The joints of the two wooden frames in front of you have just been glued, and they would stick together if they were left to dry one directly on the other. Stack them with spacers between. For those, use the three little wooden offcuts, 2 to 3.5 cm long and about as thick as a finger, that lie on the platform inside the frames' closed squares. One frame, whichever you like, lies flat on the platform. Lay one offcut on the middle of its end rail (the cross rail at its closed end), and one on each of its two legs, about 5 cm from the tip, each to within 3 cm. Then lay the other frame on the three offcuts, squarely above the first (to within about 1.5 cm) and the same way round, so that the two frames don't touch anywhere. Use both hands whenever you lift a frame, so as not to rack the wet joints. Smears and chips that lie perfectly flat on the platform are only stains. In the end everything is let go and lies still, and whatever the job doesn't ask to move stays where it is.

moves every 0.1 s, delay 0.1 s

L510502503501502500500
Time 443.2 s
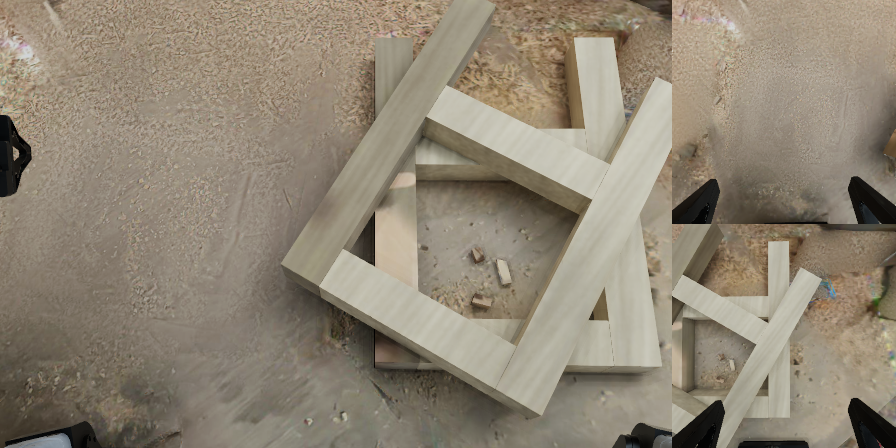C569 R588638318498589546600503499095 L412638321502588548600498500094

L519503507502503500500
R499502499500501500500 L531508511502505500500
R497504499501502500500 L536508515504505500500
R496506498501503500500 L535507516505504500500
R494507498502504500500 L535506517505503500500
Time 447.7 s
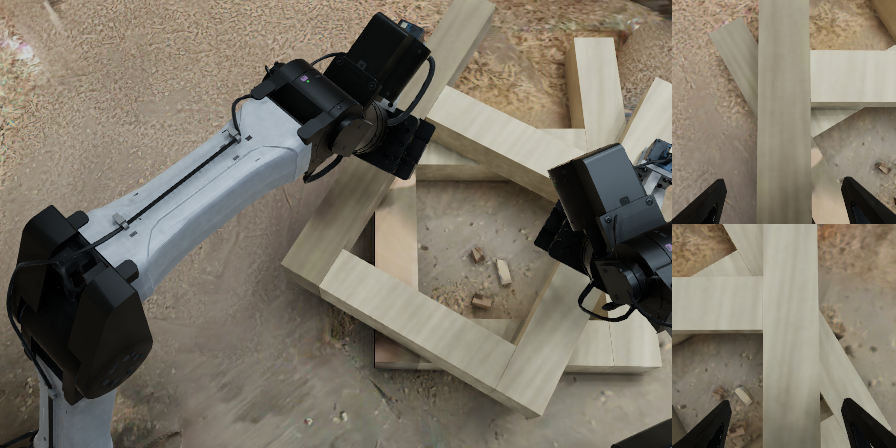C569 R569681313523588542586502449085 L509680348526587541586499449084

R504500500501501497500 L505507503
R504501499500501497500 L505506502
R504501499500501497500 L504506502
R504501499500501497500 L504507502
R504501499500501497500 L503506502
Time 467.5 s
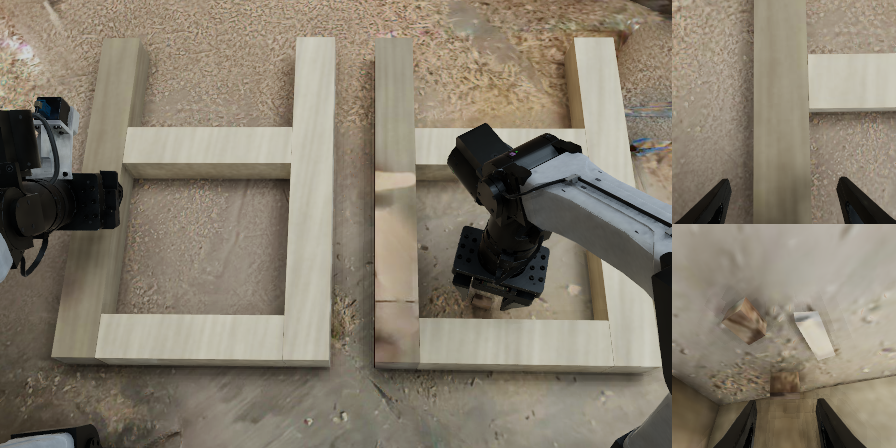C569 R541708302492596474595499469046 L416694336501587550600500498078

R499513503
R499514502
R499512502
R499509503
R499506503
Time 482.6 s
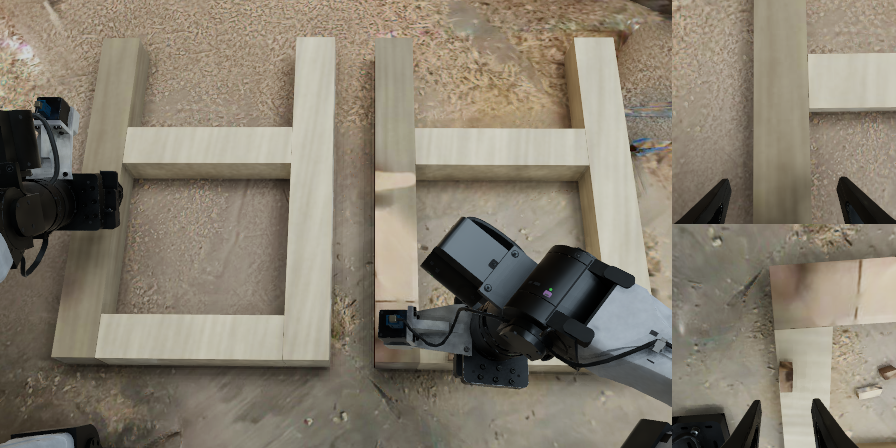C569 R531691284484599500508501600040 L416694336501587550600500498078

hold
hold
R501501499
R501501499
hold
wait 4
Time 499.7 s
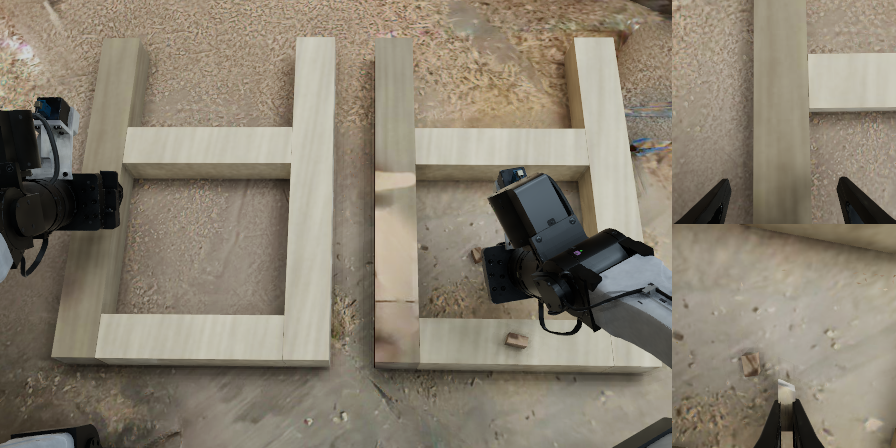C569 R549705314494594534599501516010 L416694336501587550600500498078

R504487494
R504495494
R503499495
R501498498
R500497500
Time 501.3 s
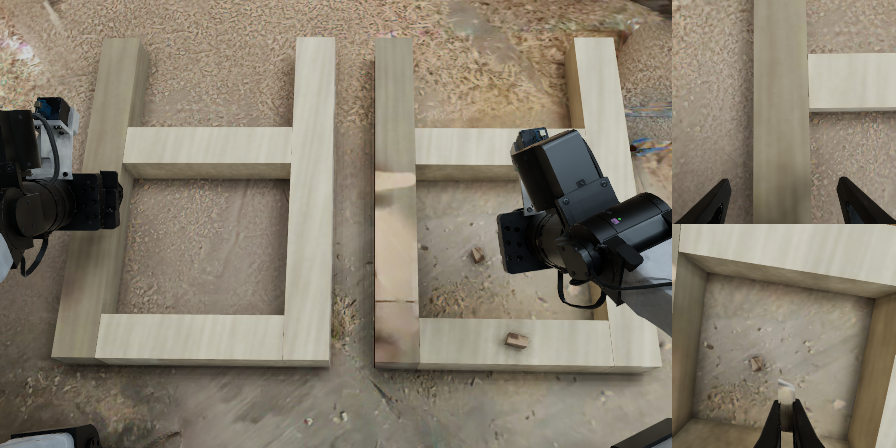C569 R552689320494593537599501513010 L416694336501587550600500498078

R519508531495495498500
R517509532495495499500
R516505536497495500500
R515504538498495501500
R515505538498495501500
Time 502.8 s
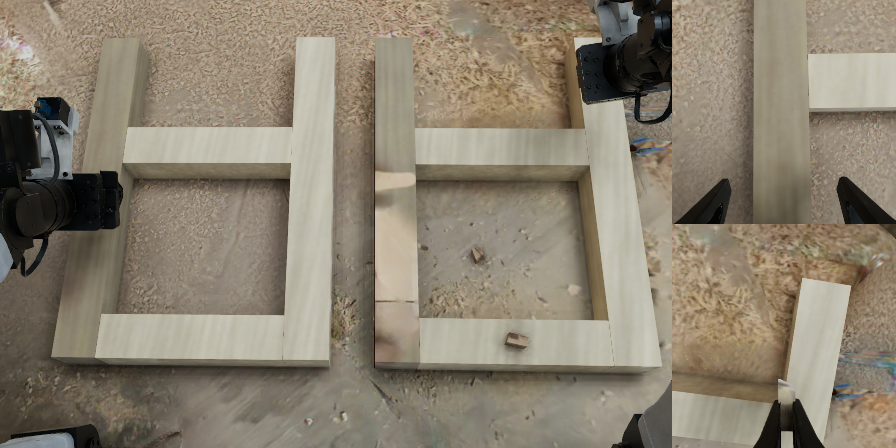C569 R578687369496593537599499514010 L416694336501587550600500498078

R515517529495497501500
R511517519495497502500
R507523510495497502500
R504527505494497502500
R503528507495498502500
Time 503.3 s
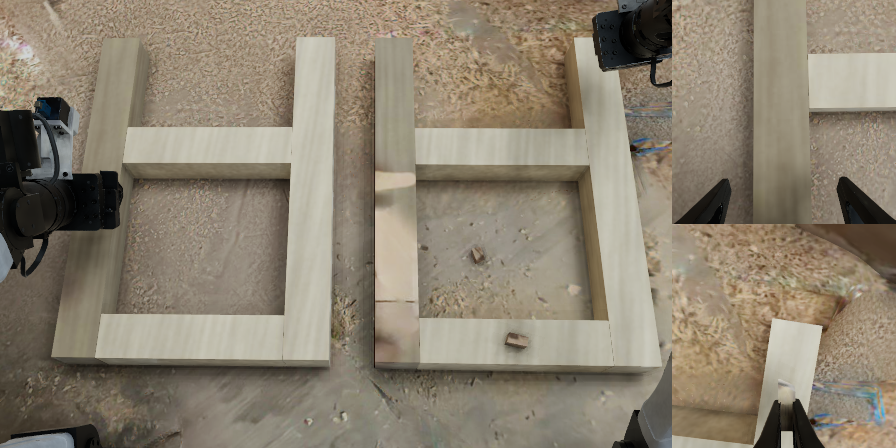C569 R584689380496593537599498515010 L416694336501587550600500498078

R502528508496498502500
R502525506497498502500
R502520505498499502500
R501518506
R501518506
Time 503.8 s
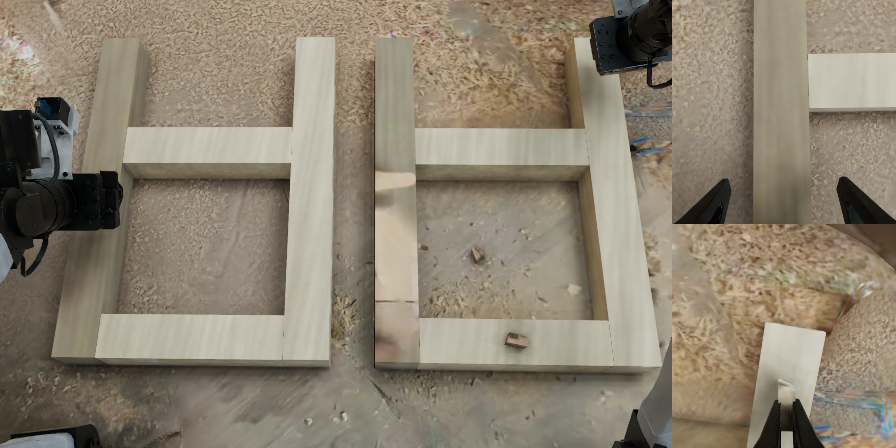C569 R585694381496594533599499515010 L416694336501587550600500498078

R500520505
R500522504
R500522502
R500523500497499502500
R500522500497499502500
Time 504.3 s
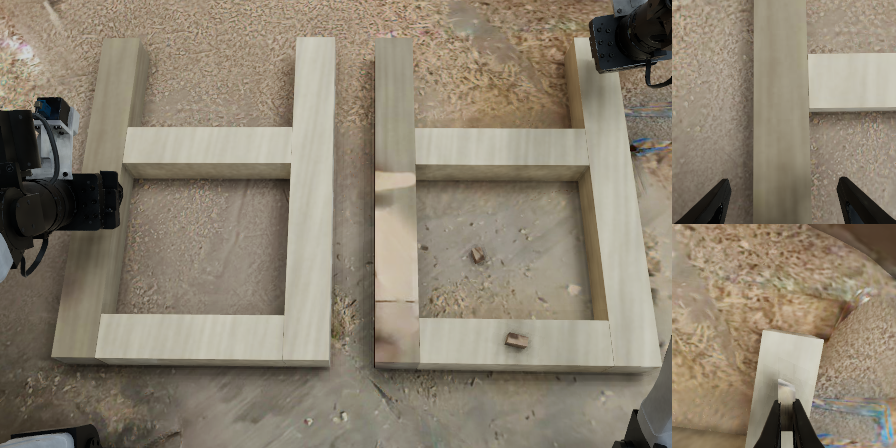C569 R585695383496593536599499515010 L416694336501587550600500498078

R500521499497499502500
R500520499497499502500
R500519499497499502500
R500517499497499501500
R499512498
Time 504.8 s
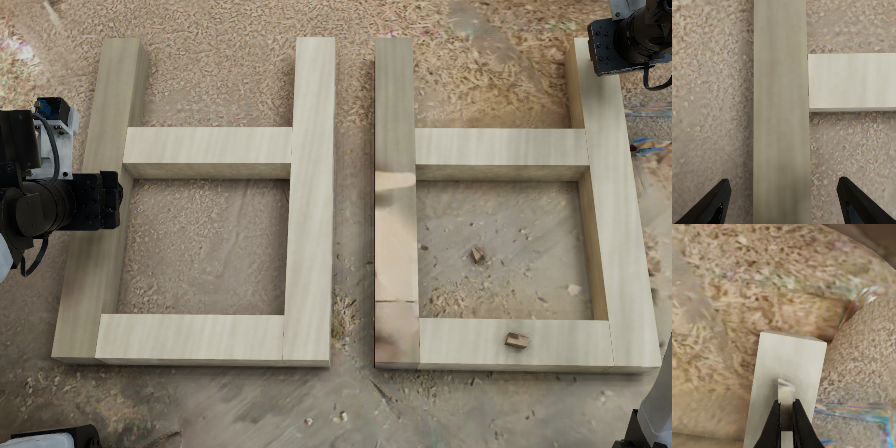C569 R585698383495594534599500516010 L416694336501587550600500498078

R499504499
hold
hold
hold
R499500499500500500532
R499500499500500500532
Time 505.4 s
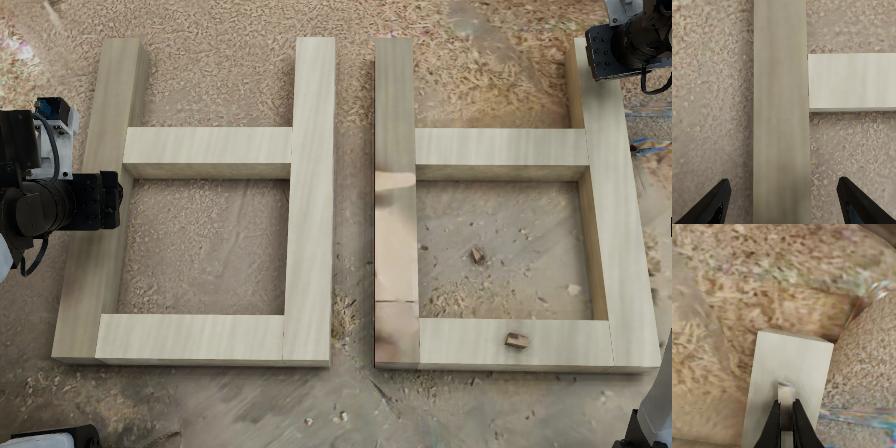C569 R586700383494594533599500516016 L416694336501587550600500498078

R499500498499500500520
R498500497
R499500497
R499500497
R500490497
R500480497
R495463491500500500500
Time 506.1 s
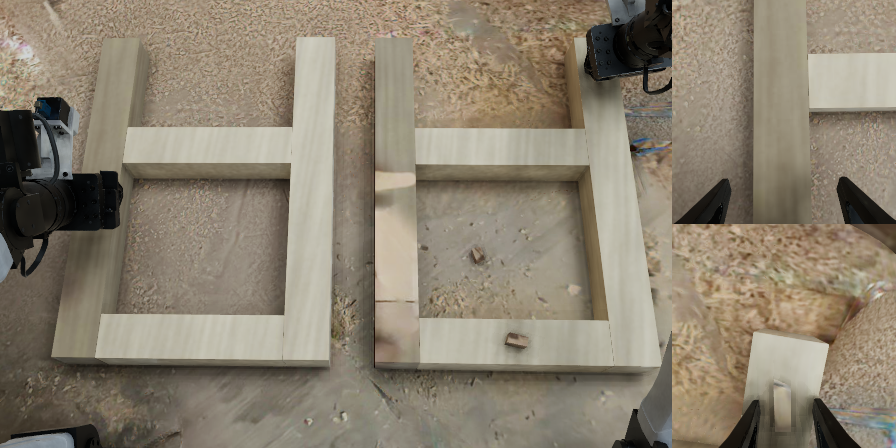C569 R586700383494594533599501516041 L416694336501587550600500498078

R490449487
R482456475504499501500
R476459469507499501500
R473467465508499501500
R473474472511500501500
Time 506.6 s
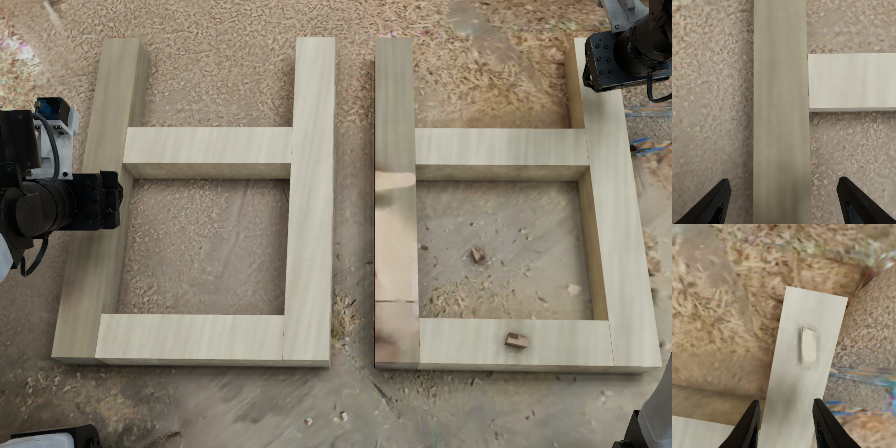C569 R581692371493596528598502518041 L416694336501587550600500498078

R474480477512500501500
R475482478512501500500
R484480493512501500500
R484479493513502500500
R484480489513502500500
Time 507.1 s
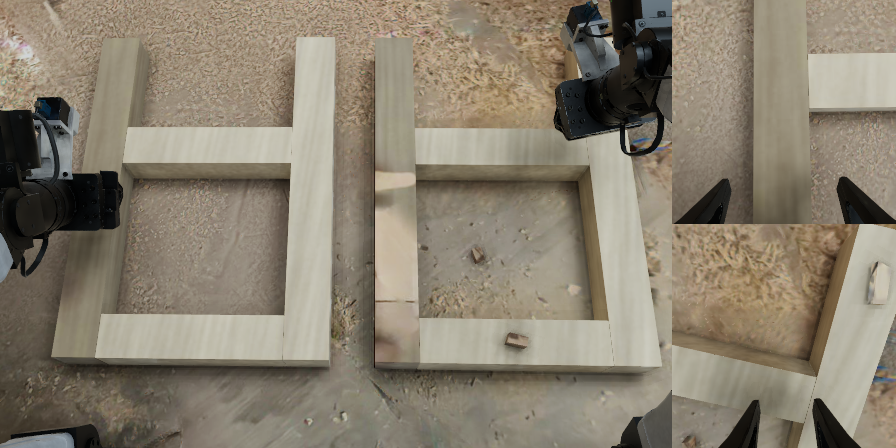C569 R570691357490595530598503521041 L416694336501587550600500498078

R480483477511502500500
R484480489511502500500
R484480491512502500500
R484483488512503500500
R480486477510502500500
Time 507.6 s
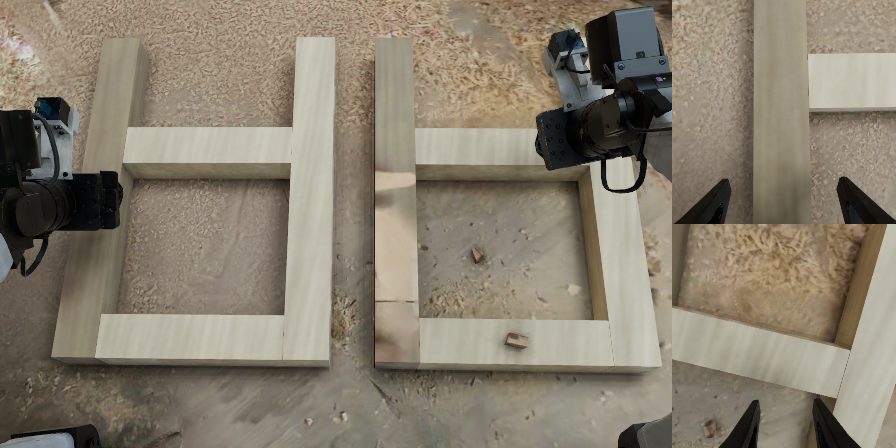C569 R562690346489593534597503522041 L416694336501587550600500498078

R485483487510502500500
R485482490511503501500
R485485487511504501500
R479488476510503500500
R484485487510503501500
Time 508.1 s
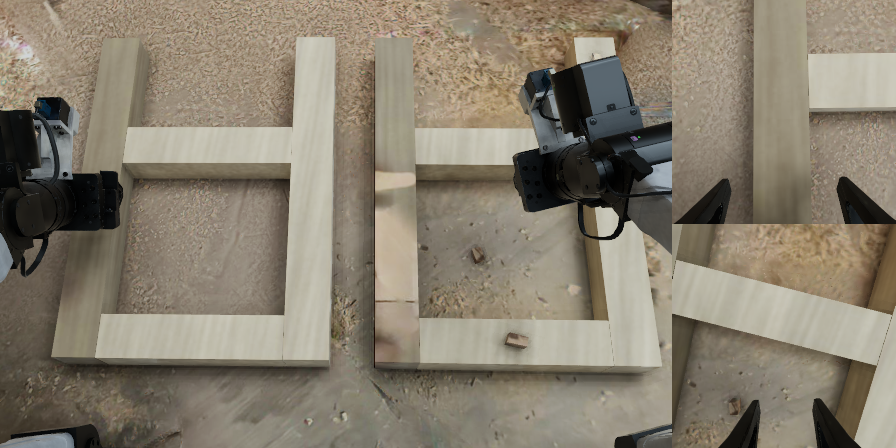C569 R554690334488592536597503524041 L416694336501587550600500498078

R485485489511504501500
R485489487511504501500
R482493477510504501500
R481499481510503502500
R487503491510505502500
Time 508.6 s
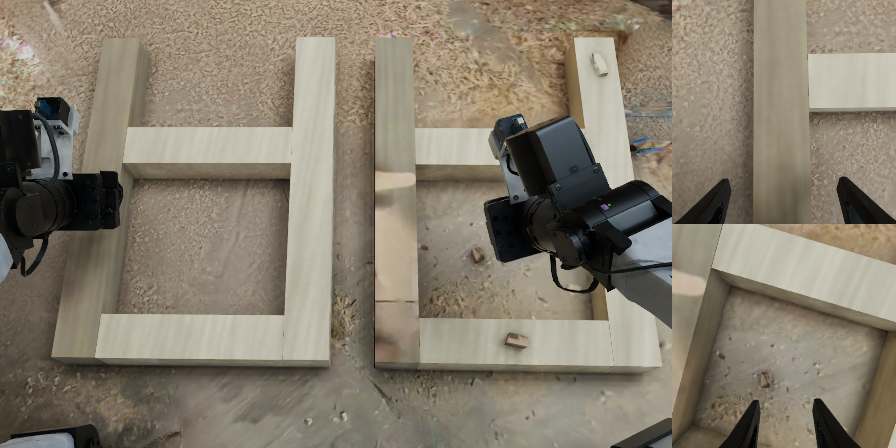C569 R545691322487591539596501528041 L416694336501587550600500498078

R492507499510506502500
R492504503510506502500
R492498507510505503500
R493495511511504504500
R495495513510504503500
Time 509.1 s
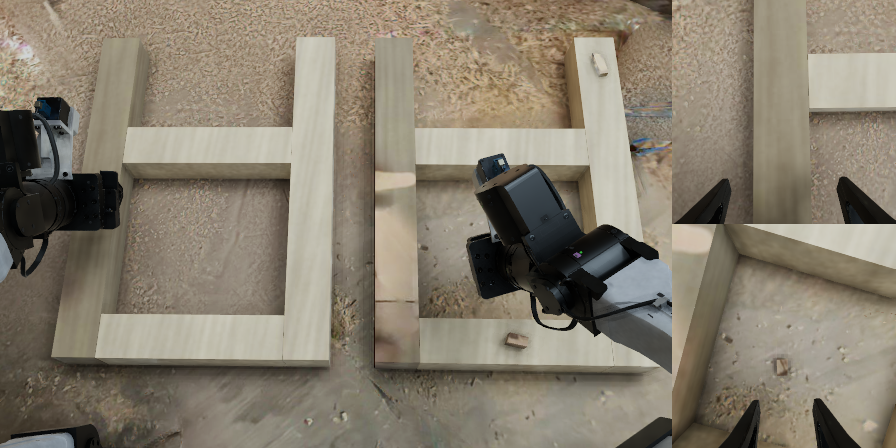C569 R542698316489591540596500526041 L416694336501587550600500498078

R497496513509503503500
R496495513509503503500
R496497513508503502500
R497498512508503502500
R497497512507503501500
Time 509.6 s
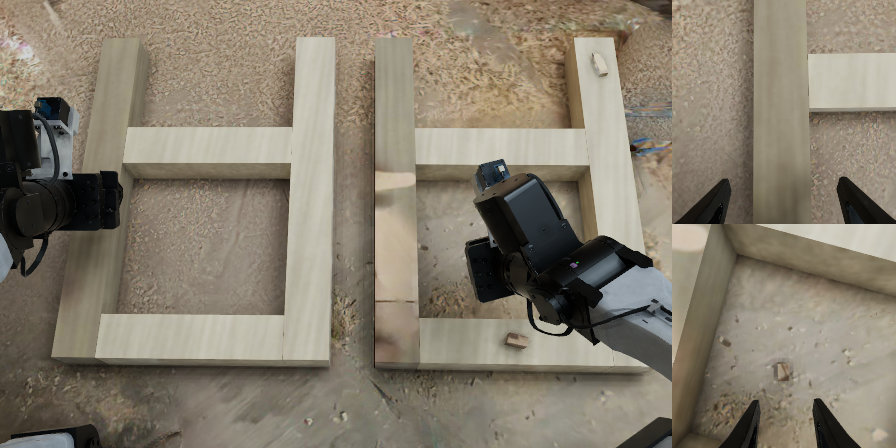C569 R542701316488590542597501525041 L416694336501587550600500498078

R497496511507502501500
R497493511507502501500
R497492511507502501500
R497492511506502501500
R498492510506502501500
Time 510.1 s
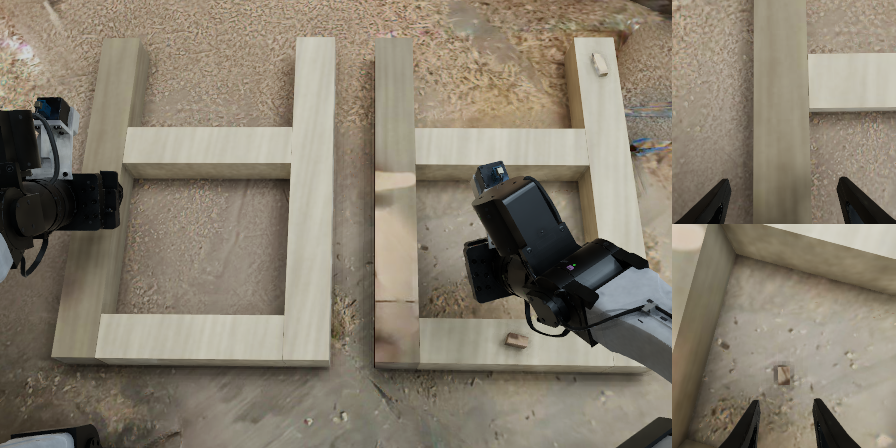C569 R542702316488589543597501525041 L416694336501587550600500498078

R498493509505502501500
R498494507504502501500
R499495504503501501500
R499496503
R500498501
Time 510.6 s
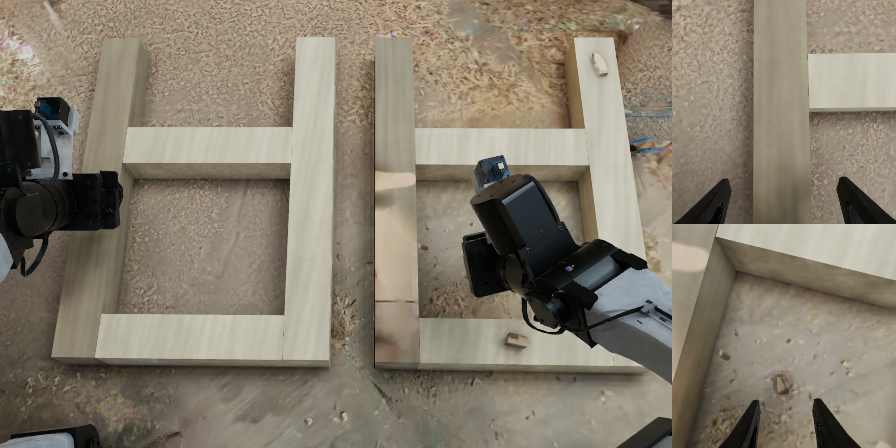C569 R541700318488587547597500523041 L416694336501587550600500498078

hold
hold
hold
hold
hold
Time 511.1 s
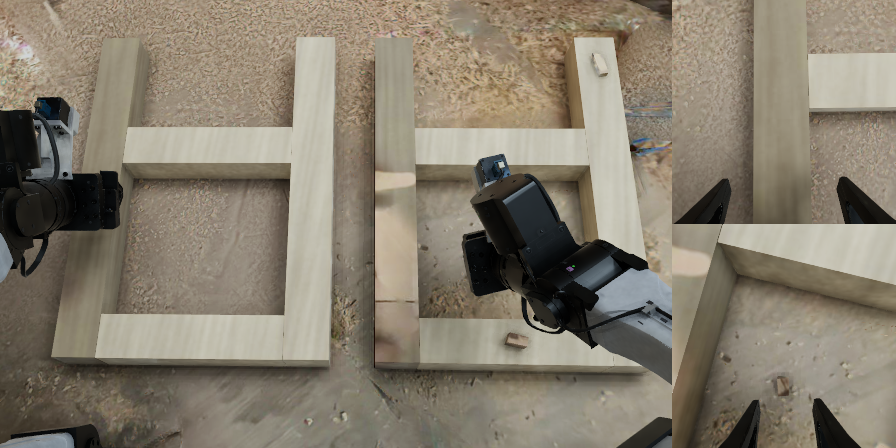C569 R541700319488587548597501523041 L416694336501587550600500498078

hold
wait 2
R500508499
R500514499
R500520499
R499522500
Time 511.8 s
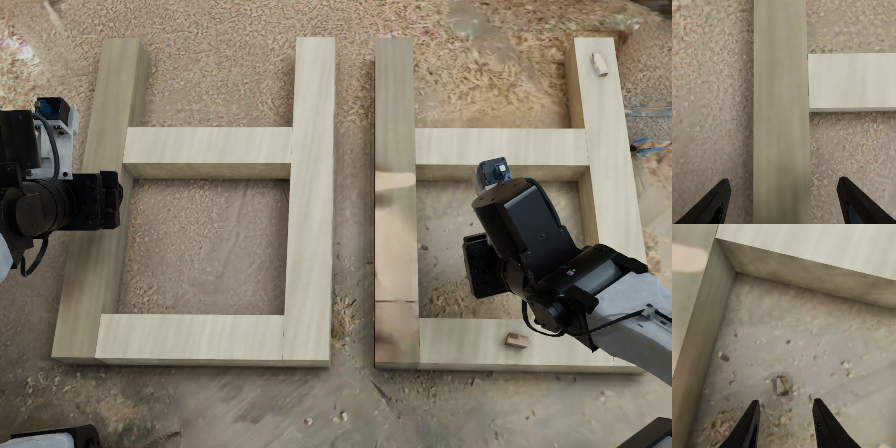C569 R542702318488587549597501523041 L416694336501587550600500498078

R499521502
R498517503
R497512503
R498510503
R498511502
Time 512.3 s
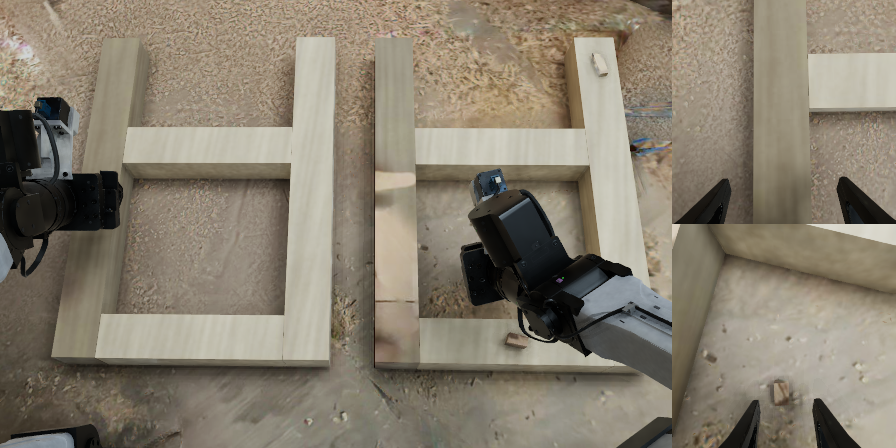C569 R542708318488587548597501523041 L416694336501587550600500498078

R499513501
R500514500
R500512500
R499509501
R499506501
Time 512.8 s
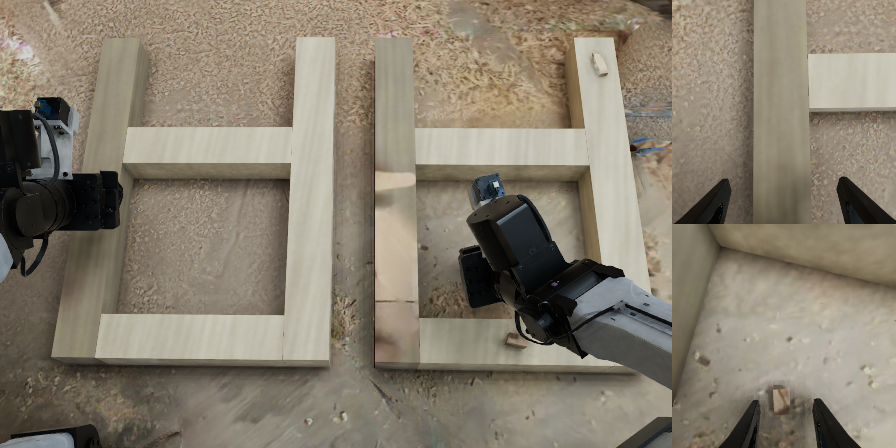C569 R542711318488586549597501523041 L416694336501587550600500498078

R500505501
R500505500
R500505499
R500506499
R501505499
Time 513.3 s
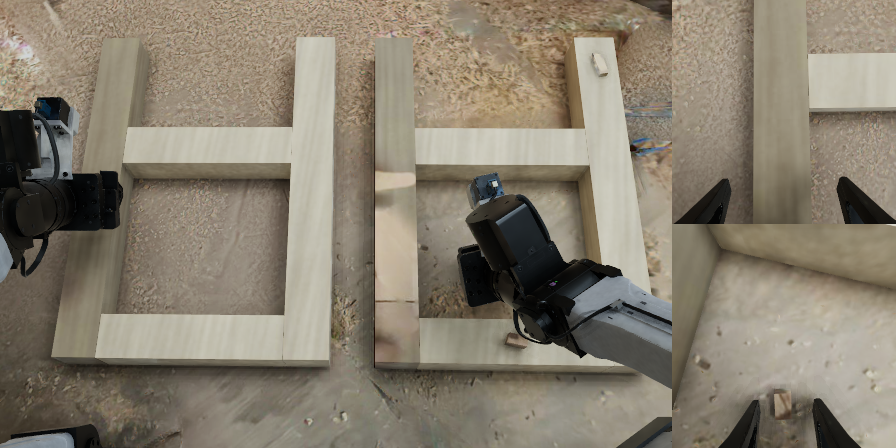C569 R541711319488586549597501523041 L416694336501587550600500498078

R500503499
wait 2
R499500501
R497500502499498500500
R497500502499498500495
R497499502500498500495
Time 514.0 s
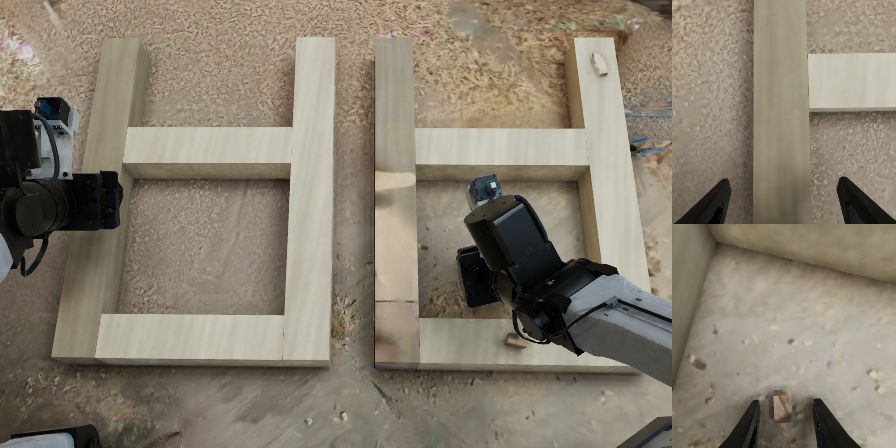C569 R541712319488587548597501523041 L416694336501587550600500498078

R497499501499498500492
R498499500499498499492
R498499500499499499492
R498499500499499499492
R499499500499499499492
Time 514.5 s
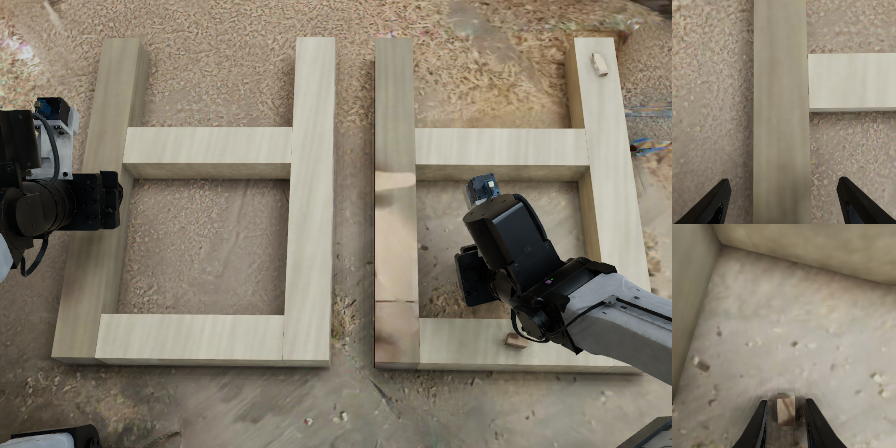C569 R541712319487587548597501524028 L416694336501587550600500498078

R500499500500499500492
R500499500500500500492
R500499500500500500492
R500499500500500500492
R500499500500500500494
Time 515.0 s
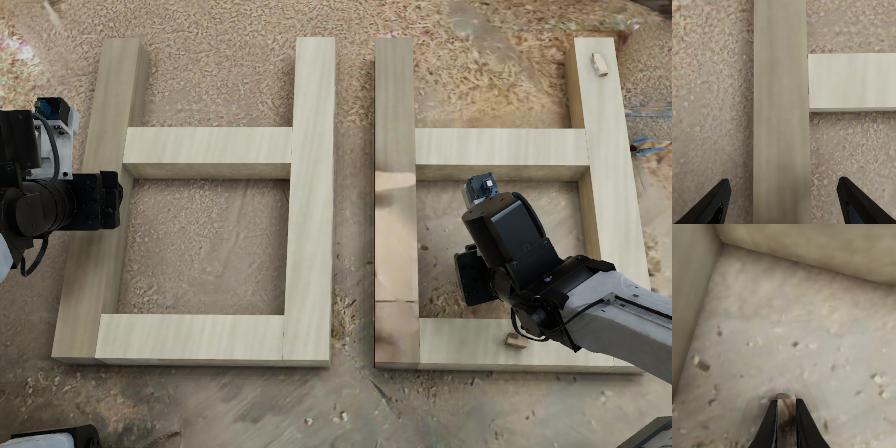C569 R541712319487587548597501525014 L416694336501587550600500498078

R500499500500500500495
R500499500500500500495
R500499500500500500495
R500499501501500500495
R500492501501500501506
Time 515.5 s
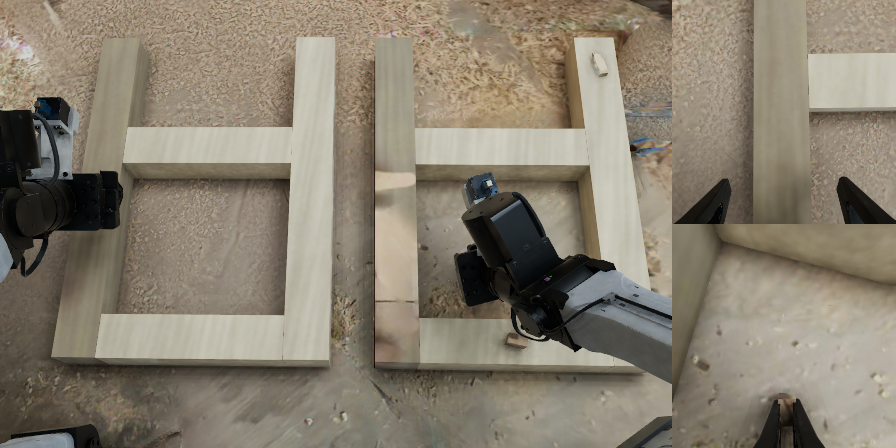C569 R541712319488587547597500525011 L416694336501587550600500498078

R500486501
R500475500
R498466501
R499467500
R501474498
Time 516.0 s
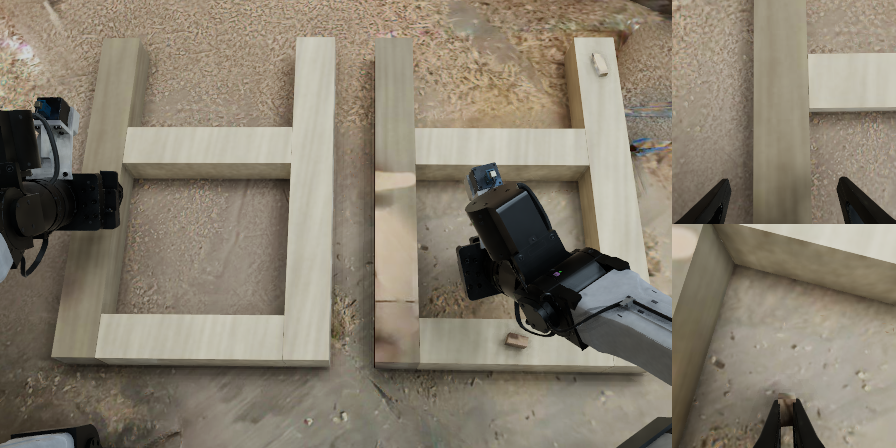C569 R540705320486586549597501525011 L416694336501587550600500498078

R503488495
R503496494497500498500
R502499496
R500498499
R500497501
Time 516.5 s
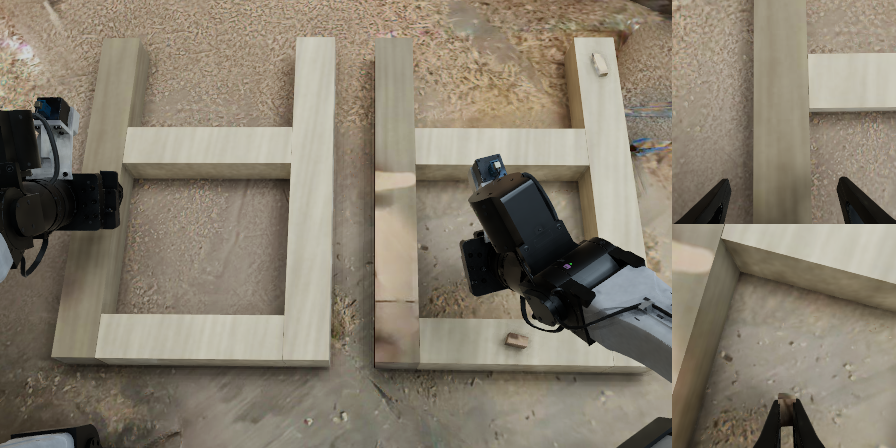C569 R541701319488587547597500525011 L416694336501587550600500498078

R499497501
R499497502
R499497502
R499497502
R499498501
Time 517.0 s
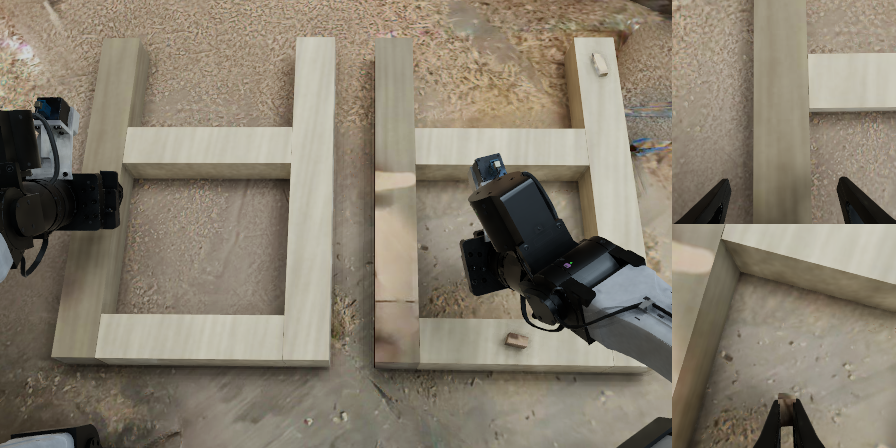C569 R541700319488587547597500525011 L416694336501587550600500498078

R499498501
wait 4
R500490501
R499480502
R493471517
R488471529
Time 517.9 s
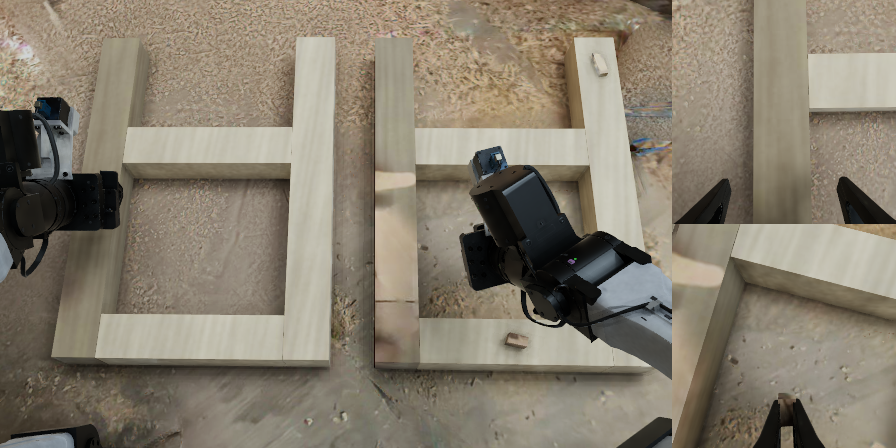C569 R540695321486586549597501525011 L416694336501587550600500498078

R485486536
R487503535495500497500
R489514532494499496500
R493514519495499497500
R491510523497499498500
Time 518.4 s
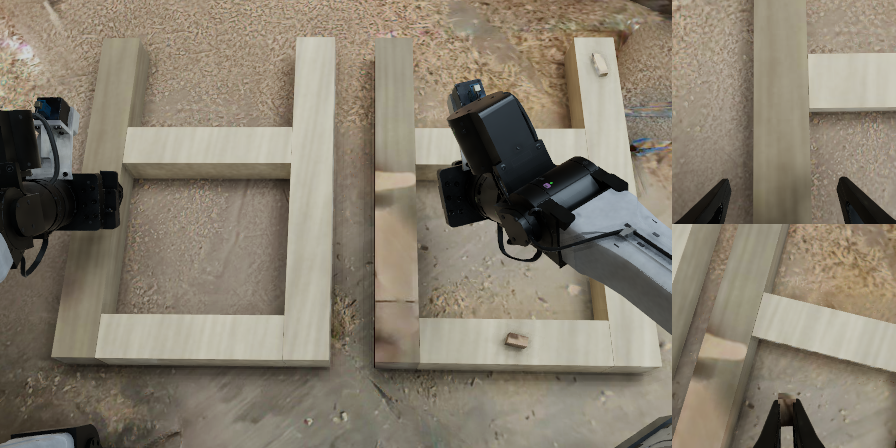C569 R533688336487585550597501524011 L416694336501587550600500498078

R489508527497499499500
R484508537497499499500
R484510539497499499500
R485511537496499498500
R485512536496499498500
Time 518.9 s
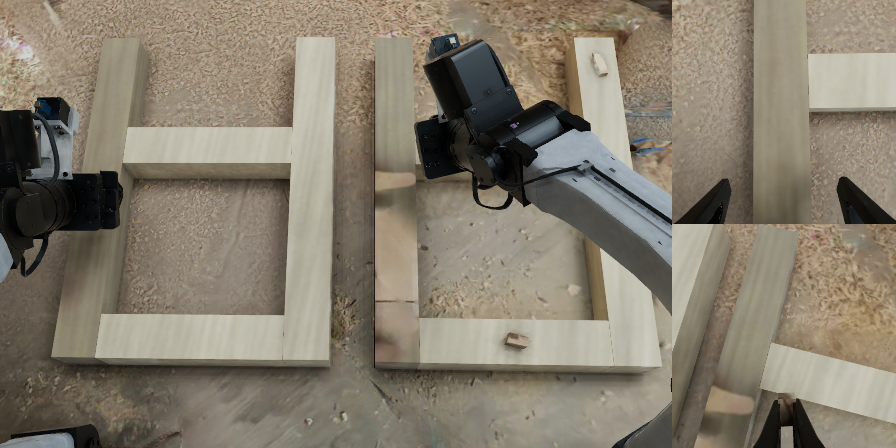C569 R527687351486585551597502523011 L416694336501587550600500498078

R492513523496499498500
R492515522495499498500
R491515524495499497500
R486514535496499498500
R492516522495499498500
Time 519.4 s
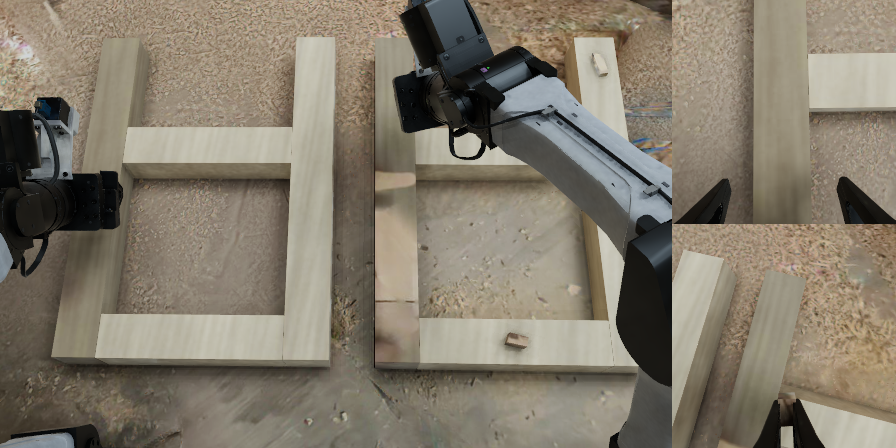C569 R521685365486584552597502523011 L416694336501587550600500498078

R494520520494499497500
R493521523494499497500
R488521531495499497500
R493523522495499497500
R497531512493499497500
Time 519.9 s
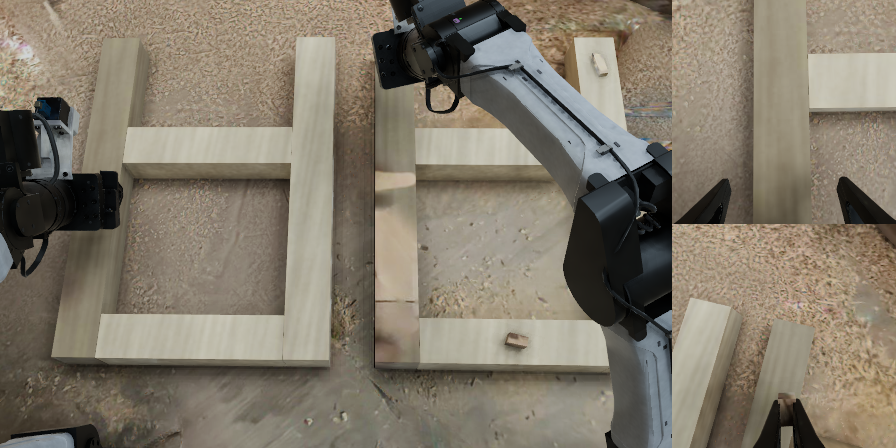C569 R516685379486584553597502523011 L416694336501587550600500498078

R500534506493499497500
R499534508494499497500
R499533507495499497500
R499531506495499498500
R500527504496499498500
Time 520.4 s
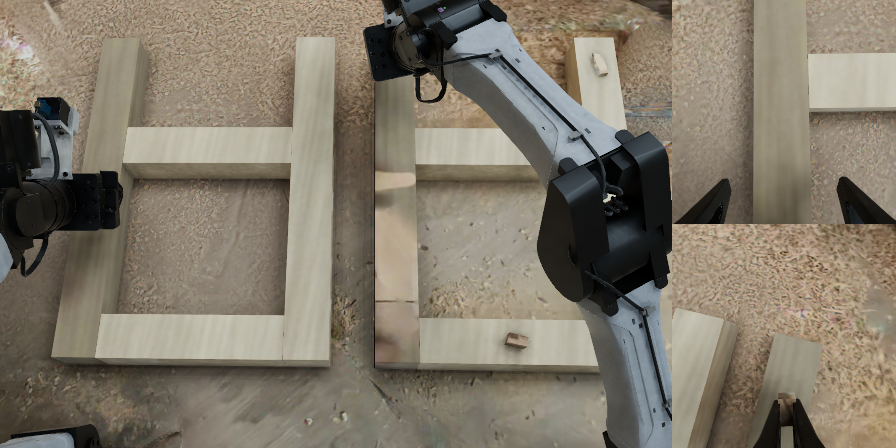C569 R514691384487585551597501523011 L416694336501587550600500498078

R501525502496499498500
R502526500496499498500
R502527500497500499500
R502528500497500499500
R502529500497500499500
